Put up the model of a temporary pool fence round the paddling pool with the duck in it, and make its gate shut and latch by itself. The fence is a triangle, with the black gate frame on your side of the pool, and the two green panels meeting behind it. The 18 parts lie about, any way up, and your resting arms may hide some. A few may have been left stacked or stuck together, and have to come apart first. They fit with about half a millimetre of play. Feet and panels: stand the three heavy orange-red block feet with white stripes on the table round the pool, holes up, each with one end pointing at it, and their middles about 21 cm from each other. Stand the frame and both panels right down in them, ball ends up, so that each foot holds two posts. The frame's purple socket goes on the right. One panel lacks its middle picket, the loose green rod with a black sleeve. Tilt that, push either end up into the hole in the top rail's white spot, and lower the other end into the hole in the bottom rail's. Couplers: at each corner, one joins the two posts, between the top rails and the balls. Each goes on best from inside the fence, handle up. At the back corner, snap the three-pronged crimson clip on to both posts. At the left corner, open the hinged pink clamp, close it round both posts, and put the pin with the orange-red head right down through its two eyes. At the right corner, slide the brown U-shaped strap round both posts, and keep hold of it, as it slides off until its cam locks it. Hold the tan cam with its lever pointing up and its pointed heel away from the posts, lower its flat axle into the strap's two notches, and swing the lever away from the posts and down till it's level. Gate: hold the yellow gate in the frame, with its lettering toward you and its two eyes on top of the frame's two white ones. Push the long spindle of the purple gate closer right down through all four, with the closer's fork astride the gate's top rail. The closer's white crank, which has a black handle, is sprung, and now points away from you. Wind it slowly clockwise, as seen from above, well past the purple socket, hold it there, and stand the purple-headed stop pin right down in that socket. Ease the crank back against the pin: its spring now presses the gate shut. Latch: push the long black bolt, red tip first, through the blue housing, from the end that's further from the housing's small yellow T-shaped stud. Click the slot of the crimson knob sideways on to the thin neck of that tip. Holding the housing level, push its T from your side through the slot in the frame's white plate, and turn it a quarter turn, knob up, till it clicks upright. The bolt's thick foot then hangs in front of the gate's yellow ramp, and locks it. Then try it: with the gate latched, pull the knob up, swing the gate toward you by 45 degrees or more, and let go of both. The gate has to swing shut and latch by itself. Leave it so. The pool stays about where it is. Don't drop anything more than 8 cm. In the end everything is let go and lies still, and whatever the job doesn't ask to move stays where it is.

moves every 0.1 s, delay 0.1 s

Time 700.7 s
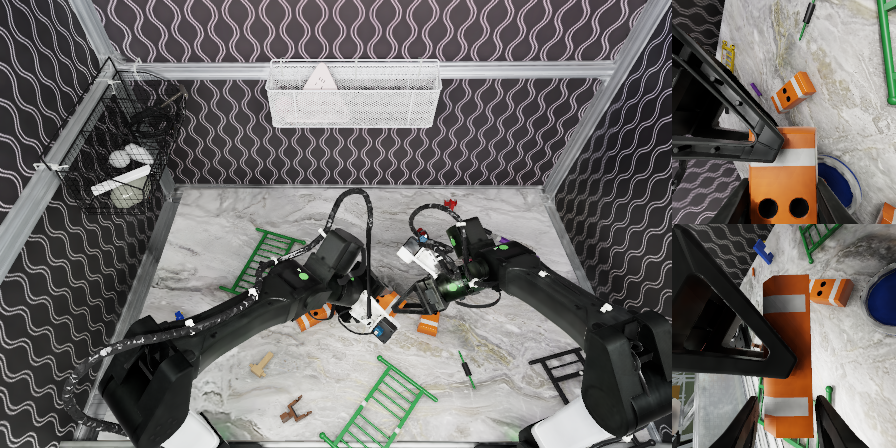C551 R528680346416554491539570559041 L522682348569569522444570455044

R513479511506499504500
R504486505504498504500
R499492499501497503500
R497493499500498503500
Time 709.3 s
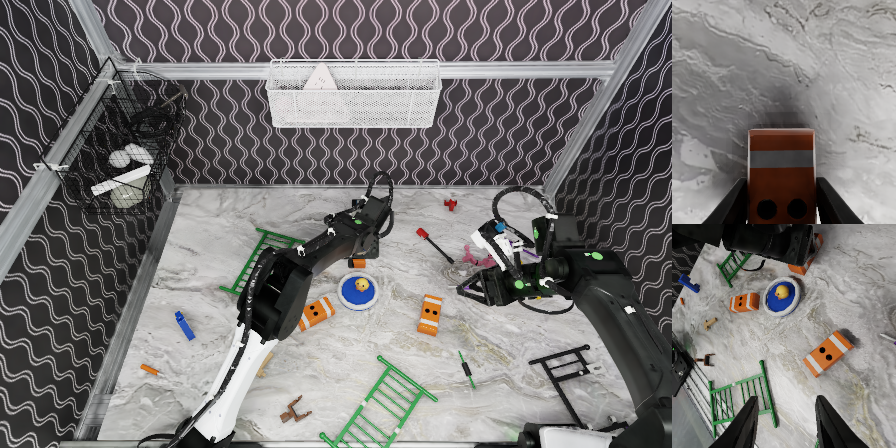C551 R560671351437571531575545548041 L514718409501586552600500499055

L496504495497500502500
L496505494497500503500
L495506493497500503500
L496505494497500502500
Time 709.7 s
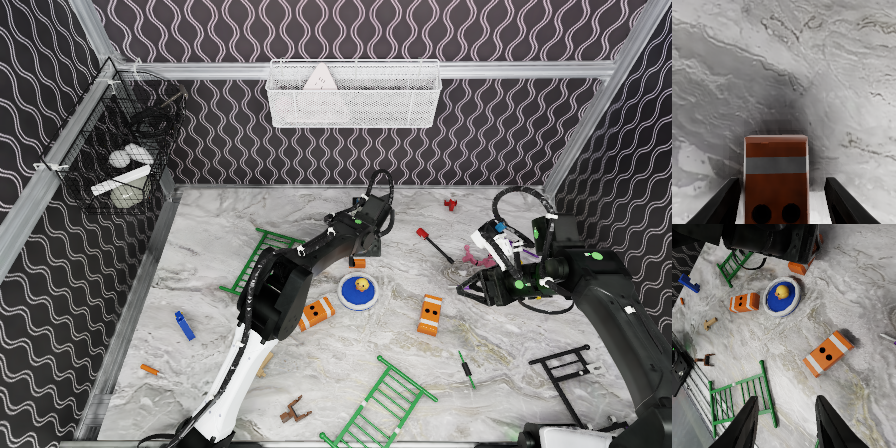C551 R560671351437571531575545548041 L514718409502585552600499499062

L496505495497500502500
L497504496
L499503497
hold
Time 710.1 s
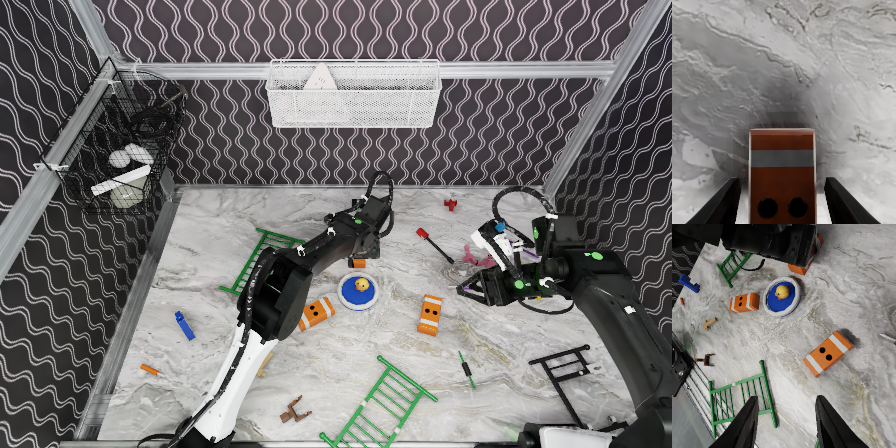C551 R560671351437571531575545548041 L513718408500586551600501499062

hold
hold
hold
R505518506489514492524 L498495493498500502493
R510536513478527483524 L496489486495500503493
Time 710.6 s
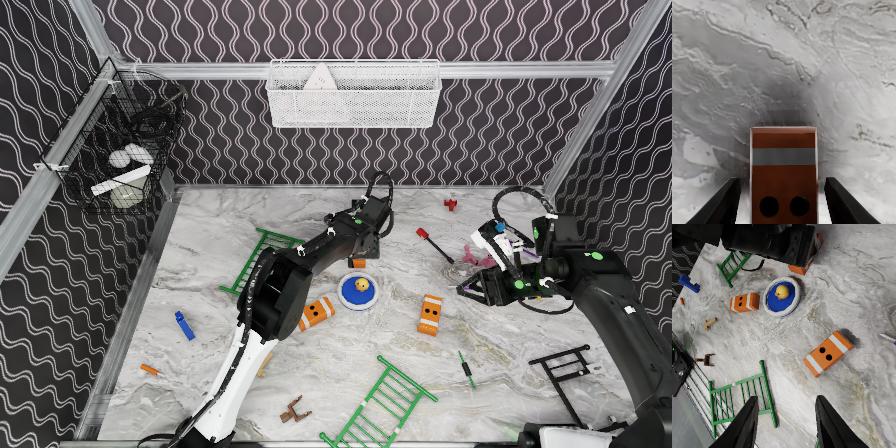C551 R560672350438572531576545546053 L513719408500587550600501499060

R515552520473544473512 L496478484495507507495
R523558527474556465500 L498465485497514509500
R520548531486560463500 L487461489497525516500
R515539535497559463500 L474460493496534522500
